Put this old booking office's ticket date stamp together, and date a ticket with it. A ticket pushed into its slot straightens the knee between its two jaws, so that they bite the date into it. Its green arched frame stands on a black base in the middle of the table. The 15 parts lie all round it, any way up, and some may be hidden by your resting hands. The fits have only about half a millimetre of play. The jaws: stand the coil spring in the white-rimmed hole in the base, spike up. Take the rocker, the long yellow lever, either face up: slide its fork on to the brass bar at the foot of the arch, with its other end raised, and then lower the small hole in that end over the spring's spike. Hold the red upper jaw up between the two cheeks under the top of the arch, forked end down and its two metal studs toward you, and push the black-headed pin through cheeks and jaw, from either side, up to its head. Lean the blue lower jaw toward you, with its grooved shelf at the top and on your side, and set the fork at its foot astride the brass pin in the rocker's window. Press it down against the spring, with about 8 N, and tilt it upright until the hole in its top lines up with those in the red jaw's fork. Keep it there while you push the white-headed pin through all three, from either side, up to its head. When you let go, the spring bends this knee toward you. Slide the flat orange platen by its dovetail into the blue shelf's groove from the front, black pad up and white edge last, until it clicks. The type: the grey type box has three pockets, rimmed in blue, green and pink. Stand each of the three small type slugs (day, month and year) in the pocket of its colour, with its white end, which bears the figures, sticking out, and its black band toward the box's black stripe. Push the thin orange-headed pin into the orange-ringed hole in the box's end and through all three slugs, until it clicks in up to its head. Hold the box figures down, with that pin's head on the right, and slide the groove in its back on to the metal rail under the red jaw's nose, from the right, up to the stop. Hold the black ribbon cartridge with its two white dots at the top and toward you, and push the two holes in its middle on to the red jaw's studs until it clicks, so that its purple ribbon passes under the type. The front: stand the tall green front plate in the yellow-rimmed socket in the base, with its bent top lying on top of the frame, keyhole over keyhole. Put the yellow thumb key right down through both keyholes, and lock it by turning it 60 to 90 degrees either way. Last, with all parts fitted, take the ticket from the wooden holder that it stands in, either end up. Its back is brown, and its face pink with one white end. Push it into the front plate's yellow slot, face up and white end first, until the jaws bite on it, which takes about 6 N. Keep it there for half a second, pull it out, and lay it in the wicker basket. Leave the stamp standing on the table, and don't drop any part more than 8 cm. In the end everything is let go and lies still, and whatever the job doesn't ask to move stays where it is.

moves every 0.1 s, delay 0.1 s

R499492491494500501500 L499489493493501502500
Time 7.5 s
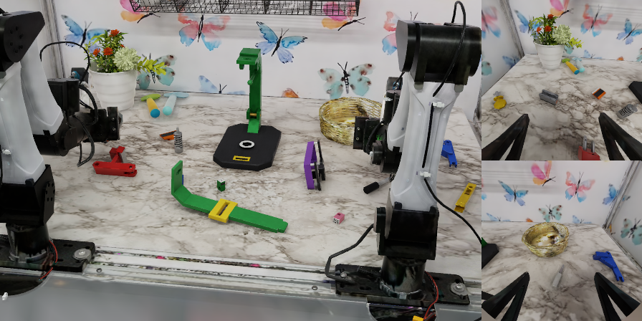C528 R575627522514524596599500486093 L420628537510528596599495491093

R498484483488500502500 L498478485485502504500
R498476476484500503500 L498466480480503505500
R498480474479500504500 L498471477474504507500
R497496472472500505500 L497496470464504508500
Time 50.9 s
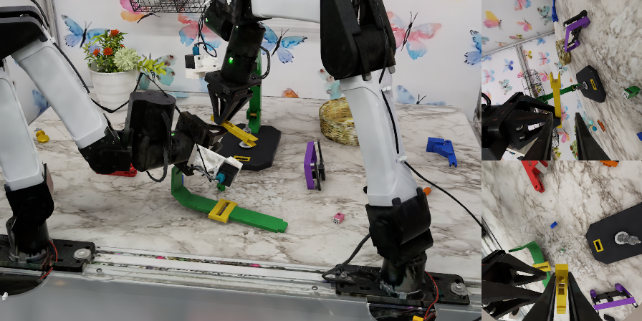C528 R488616506471596504559515579016 L490618495566519573468594505027

R498500501 L501495500
L500497501
hold
hold
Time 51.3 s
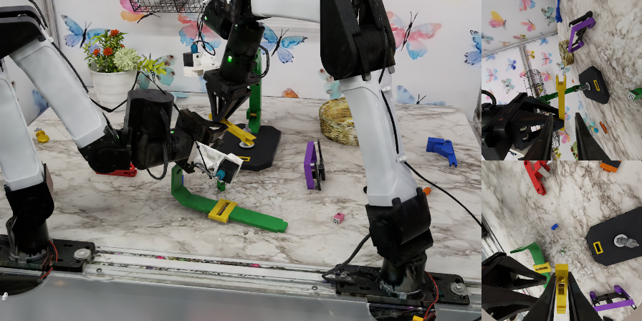C528 R488616507470595504559515580016 L490617495567517573470595505027

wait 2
L503500503
L505500505
L508501508
L511502509
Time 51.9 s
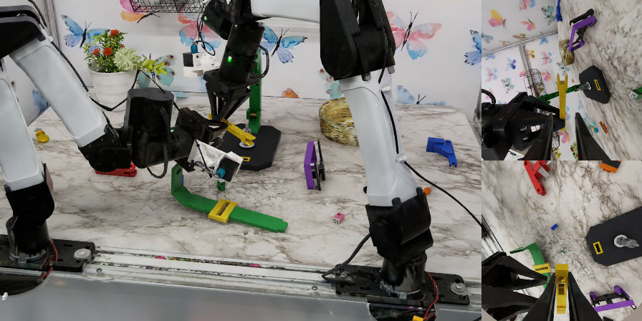C528 R487616507470595504559515580016 L491616496566517573470595505027

L511505509
L511503508
L509500506
L510499505
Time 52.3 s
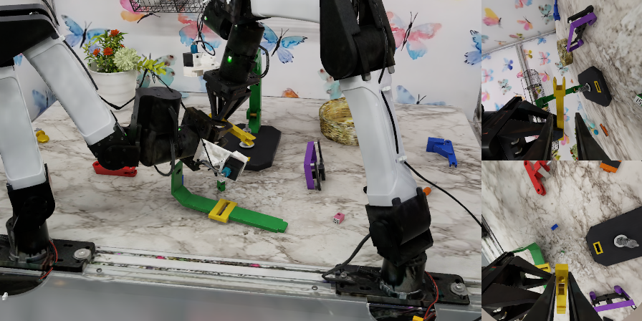C528 R487616507470595504559515580016 L493618499566519573468595504027

L509499506
L508499505
L508499505
L508499505
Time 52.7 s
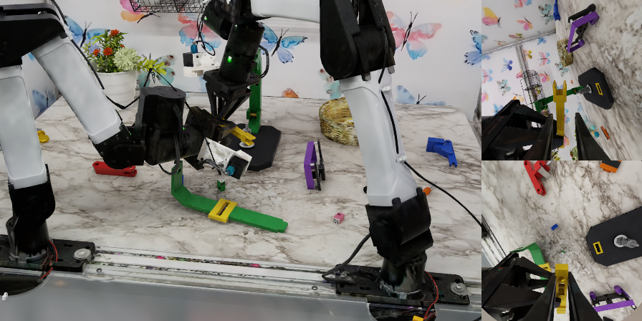C528 R487616507470595504559515580016 L494618500566519573469595504027

L507499504
L505500503
L504499501
L504499501
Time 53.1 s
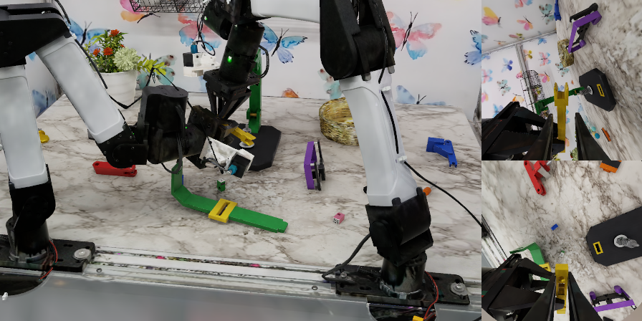C528 R487616507470595504559515580016 L495618501566519573469595504027

L504500501
L504499501
L503500501
L502499501
hold
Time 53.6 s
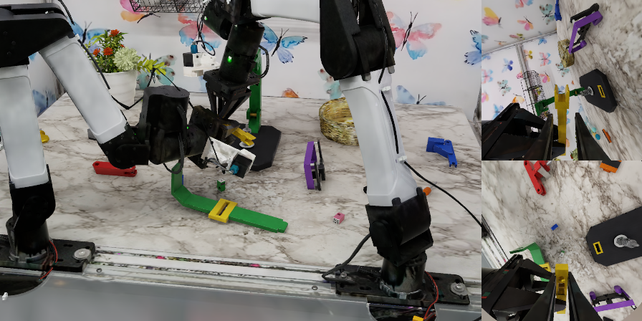C528 R487616507470595504559515580016 L496618501566518573470595504027

hold
hold
hold
hold
L500500500500500501473
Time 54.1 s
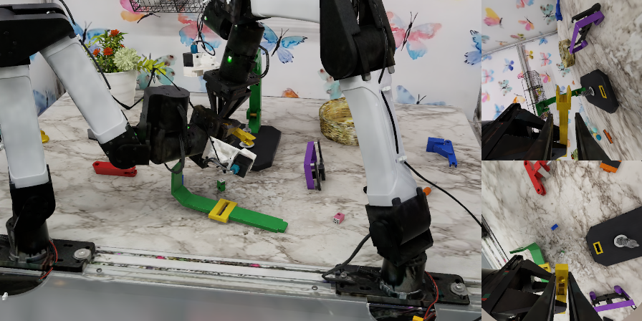C528 R487616507470595504559515580016 L496618502567517573470595505027

L500500500500500501473
L500500500500500501490
L500499500500500500491
L500500500500500500491
R500500500500500500516
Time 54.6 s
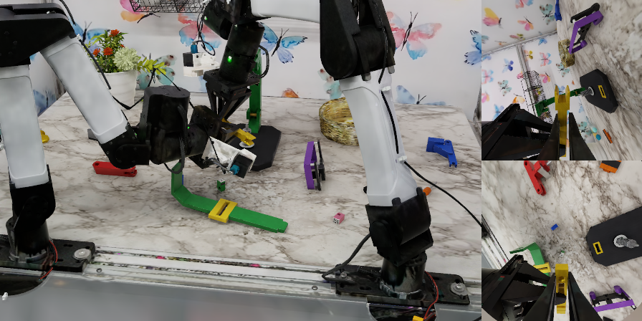C528 R487616507470595505558514580016 L496618502566518573469595505010

R500500500500500500516
R500500500500500500513
hold
hold
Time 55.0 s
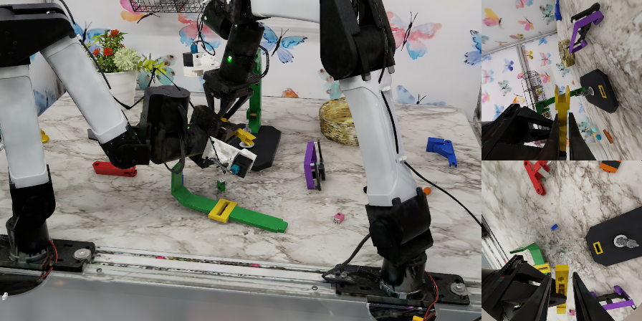C528 R487616507470595505558514580030 L496618502566518573469595505010

hold
R502497501
R504494502500501500500
R506489502
R507485501
R506482500
R506486500
R507487500
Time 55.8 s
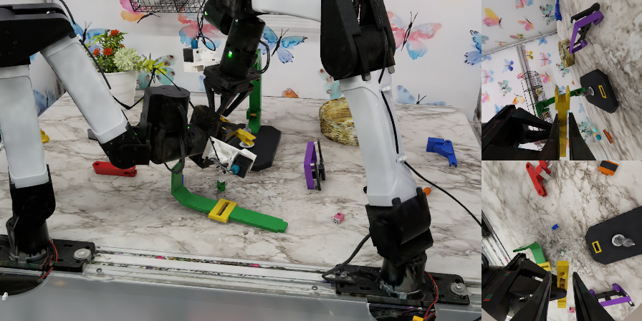C528 R488613507470595505559514580030 L496618502566518573469595505010

R507487499
R507485500
R507485500
R507486500
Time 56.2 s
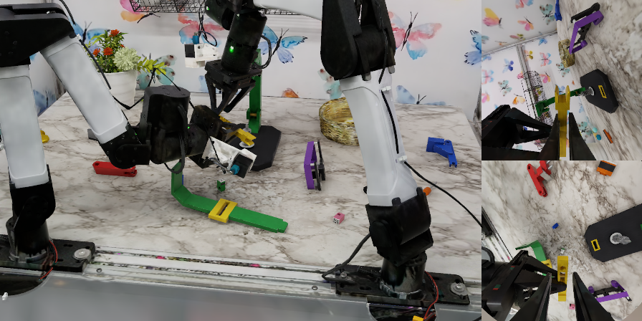C528 R489611506470595505559515579030 L496618502566518573469595505010

R506489500
R505492500
R504494500
R504494501
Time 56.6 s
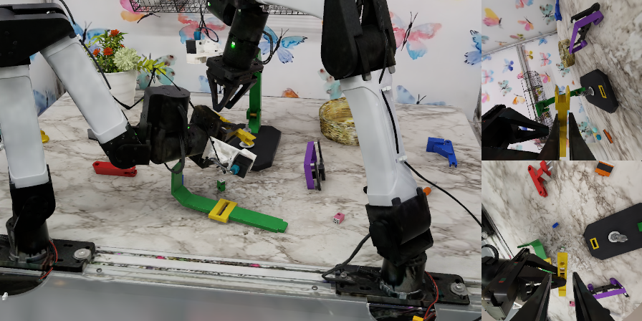C528 R489609506471595504559515579030 L496618502566518573469595505010

R504494501
R503494501
R503495501
R501496500
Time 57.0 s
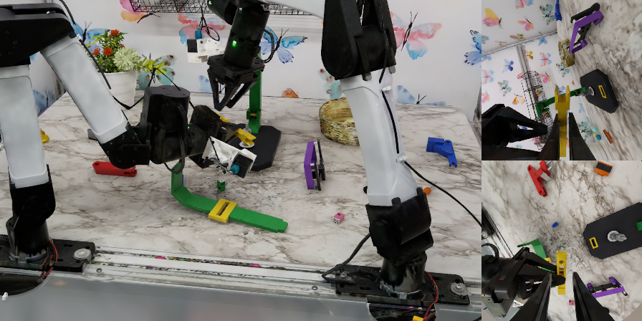C528 R490609507471595504559514579030 L496618502566518573469595505010

R501498500
hold
hold
hold
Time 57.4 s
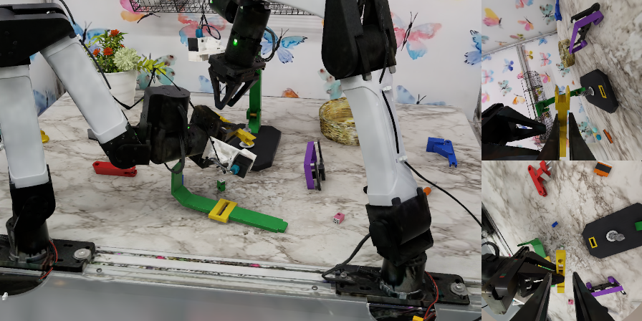C528 R490608507471596504559514580030 L496618502566518573469595505010

L488496498499500499491
L476493495498500499491
L469490495493501493491
L470490496488502488491
L476496497483503486491
